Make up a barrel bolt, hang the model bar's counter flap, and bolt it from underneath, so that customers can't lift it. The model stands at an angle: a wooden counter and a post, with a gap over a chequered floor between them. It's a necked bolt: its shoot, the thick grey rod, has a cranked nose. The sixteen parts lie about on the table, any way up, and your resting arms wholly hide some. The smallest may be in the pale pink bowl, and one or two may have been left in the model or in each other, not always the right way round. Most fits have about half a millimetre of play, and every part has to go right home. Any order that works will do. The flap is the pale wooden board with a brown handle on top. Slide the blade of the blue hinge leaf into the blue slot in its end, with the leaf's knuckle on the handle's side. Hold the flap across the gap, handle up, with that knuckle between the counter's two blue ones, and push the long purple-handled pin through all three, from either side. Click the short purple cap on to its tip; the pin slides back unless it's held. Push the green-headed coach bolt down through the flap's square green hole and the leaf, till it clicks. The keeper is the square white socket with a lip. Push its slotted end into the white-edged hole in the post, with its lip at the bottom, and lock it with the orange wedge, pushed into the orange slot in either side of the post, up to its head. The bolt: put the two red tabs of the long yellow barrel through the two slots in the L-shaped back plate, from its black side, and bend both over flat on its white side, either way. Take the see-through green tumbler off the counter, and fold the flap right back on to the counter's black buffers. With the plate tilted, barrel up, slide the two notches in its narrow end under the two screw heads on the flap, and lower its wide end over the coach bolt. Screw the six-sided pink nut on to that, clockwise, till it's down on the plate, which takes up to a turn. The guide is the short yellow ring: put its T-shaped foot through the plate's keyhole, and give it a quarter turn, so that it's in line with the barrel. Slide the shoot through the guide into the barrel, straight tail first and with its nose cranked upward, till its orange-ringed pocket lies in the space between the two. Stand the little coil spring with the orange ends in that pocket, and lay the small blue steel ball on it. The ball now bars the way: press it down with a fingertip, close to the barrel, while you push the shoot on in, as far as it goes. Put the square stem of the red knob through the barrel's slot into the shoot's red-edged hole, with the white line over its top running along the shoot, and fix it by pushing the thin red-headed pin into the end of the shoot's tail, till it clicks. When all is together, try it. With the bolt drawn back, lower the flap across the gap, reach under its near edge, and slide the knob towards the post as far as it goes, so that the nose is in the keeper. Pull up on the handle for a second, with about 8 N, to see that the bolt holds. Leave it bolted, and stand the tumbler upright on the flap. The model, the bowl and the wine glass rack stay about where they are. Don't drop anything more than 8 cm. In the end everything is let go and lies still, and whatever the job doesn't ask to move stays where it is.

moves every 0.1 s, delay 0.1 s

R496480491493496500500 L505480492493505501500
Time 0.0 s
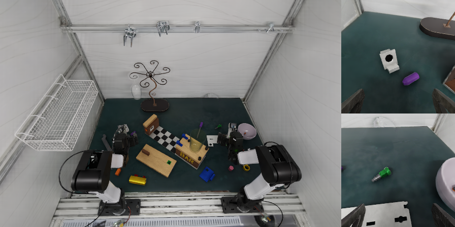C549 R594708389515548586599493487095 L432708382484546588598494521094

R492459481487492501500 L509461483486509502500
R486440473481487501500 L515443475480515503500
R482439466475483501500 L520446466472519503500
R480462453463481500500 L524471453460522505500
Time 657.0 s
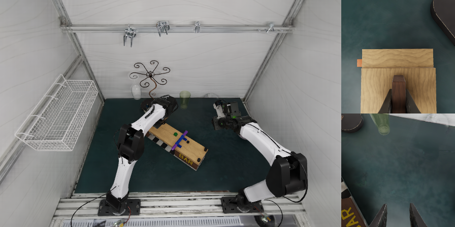C549 R566678391483577561596500528031 L476694393461588527558501581014

L497485505505500501490
L498486505505500501490
L498486505505500502490
L498486505505500502490
L498486505505500501490
L498487505505500501490
L498487505505500501490
L498487505505500502490
L498486505505500501490
L498487505505500501490
L498487505505500501490
L498487505505500501490
L497485505505500502490
L497484505506500502490
L497483505506500502490
L496481506506500502490
L496481506506500502490
L496481506506500502490
L496481506506500502490
L496481506506500502490
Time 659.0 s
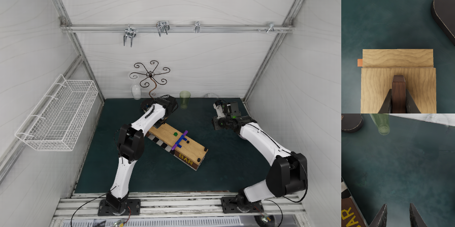C549 R566678391483577561596500528031 L476694393461588527558501581014

L496481506506501502490
L496481505506501502490
L496481506506500502490
L496481505506500502490
L496481505506501502490
L496481506506501502490
L496481506506500502490
L496482505506501502490
L496481506506501502490
L496481506507501502490
L496481505507501502490
L496481505506500502490
L496482505506500503490
L496481505506501503490
L496481505506501502490
L496481506507500502490
L496481506507500502490
L498481503506501502490
L500482501505502502490
L500482499504502502490
L501481497503503501490
L501481498503503501490
L501481498503503501490
L501481498503503501490
L501482498503503501490
L501481498503503501490
L501481498503503501490
L501482498503503501490
L501481498503503501490
L501481498503503501490
L501481498503503501490
L501482498503503501490
L501481498503503501490
L501481498503503501490
L501482498503503501490
L501481498503503501490
L501482498503503501490
L501482498503503501490
L501482498503503502490
L501482498503503502490
L501481498503503501490
L501481498503503501490
R490507517505498502540 L500486498502502501490
R479513534509496504540 L499489499
R472520550513494505538 L499493499501501501490
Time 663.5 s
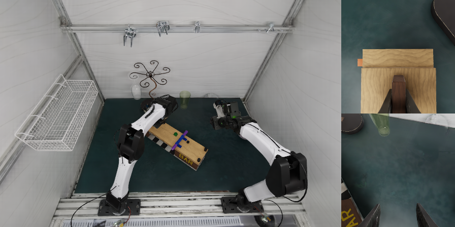C549 R566678393482576563596500528061 L476694393461588527558501581014

R467524555514492506519 L499497500
R463519557517491507509 L499501500500500500490
R461511558520491508500 L499504500
R460506560522490509500 L499504500
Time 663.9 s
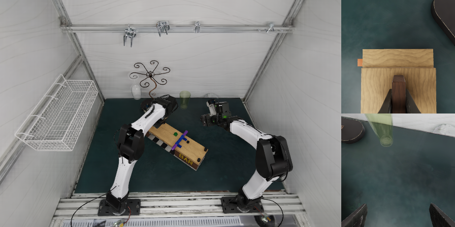C549 R558689408476569568595501532089 L476694393461588527558501581014

R460500563523490509500 L499504500
R460495565524490509500 L499504500
R459494564524490509500 L499504500
R459496561524490509500 L499504500500500500517
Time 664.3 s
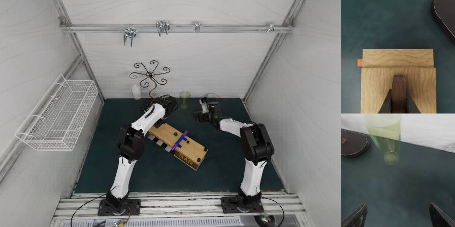C549 R549697426467556576592502539089 L476694393461588527558501581014

R458500558523490509500 L499504500500500500517
R459502556522490508500 L500505500500500500514
R460503555522490508500 L510527492492501498500
R470496536517492506500 L518551487484503498500
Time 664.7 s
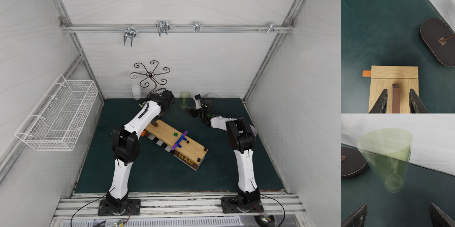C549 R538703445457539582589502546089 L470680397459582539555489582029

R480492517511494504500 L516556487482503498500
R487488503507496502500 L521542485484503498500
R489486502506497502500 L525519483487502497500
R490489501505497501500 L522496481492503497500
